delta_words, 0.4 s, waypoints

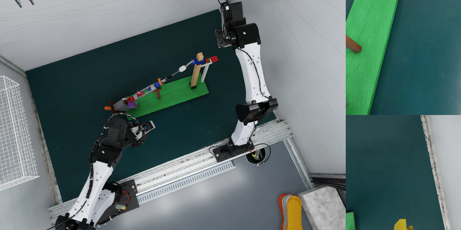R 223 792 543, 7 82 57, 96 -21 18, 16. L -123 940 177, 54 69 49, 49 21 -84, 41. Camera 1093, 0 97 25, 100 0 0

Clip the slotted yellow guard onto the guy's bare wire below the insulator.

R right 6 up 35 near 67 tipaway 2 cw 4 tipleft 1 close 16 L left 1 up 8 away 9 tipaway 3 ccw 1 close 1
